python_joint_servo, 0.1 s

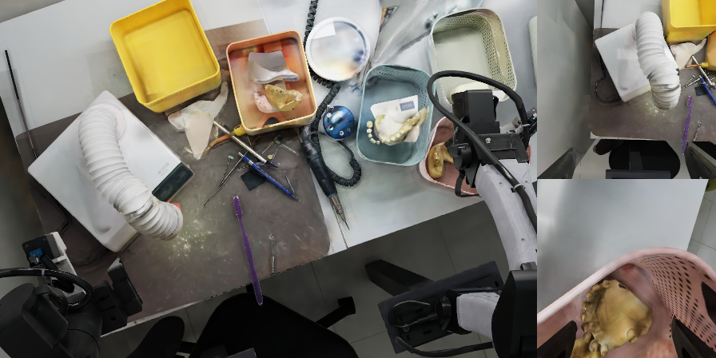R joints -17 92 51 -49 25 54, 227 -370 38, -10 -40 -91, -93 -28 23, 81. L joints 13 76 99 -86 7 10, 268 274 305, 47 -1 -88, 3 -100 2, 92. Camera 270 16 1163, 5 -2 -100, -34 -94 0
right.servo_j([-0.295, 1.601, 0.898, -0.856, 0.436, 0.945])
right.gripper.move(0.081)
left.servo_j([0.234, 1.329, 1.729, -1.494, 0.124, 0.177])
left.gripper.move(0.092)

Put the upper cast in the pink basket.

right.servo_j([-0.293, 1.404, 0.886, -0.870, 0.446, 0.955])
right.gripper.move(0.080)
